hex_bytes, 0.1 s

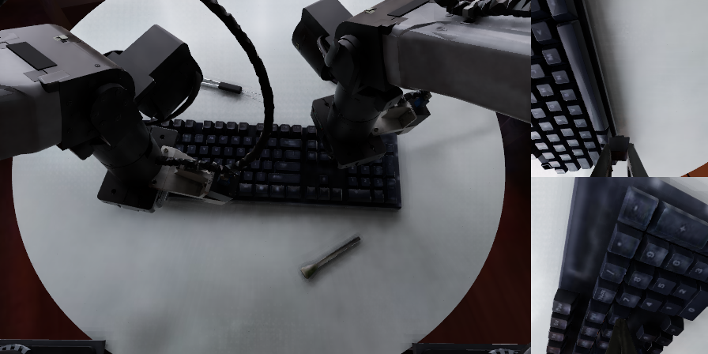R 107 508 241, 0 100 -1, 31 -1 -95, 0. L -144 476 174, 0 100 1, -22 1 -98, 15. Camera 549, 0 93 38, 100 0 0

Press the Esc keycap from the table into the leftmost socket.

7FA805800800800800FFF7947898058088007C7FFF
